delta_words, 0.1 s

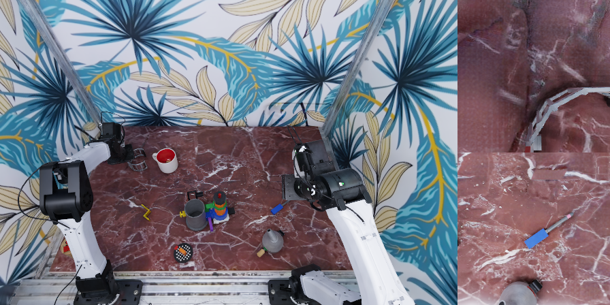R 201 594 342, -1 87 50, 100 0 2, 60. L -441 815 614, -14 86 48, 96 0 29, 3. Camera 883, 1 78 62, 100 -1 0

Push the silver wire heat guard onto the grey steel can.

R tipaway 0 open 1 L right 1 up 34 near 3 tipaway 0 close 3
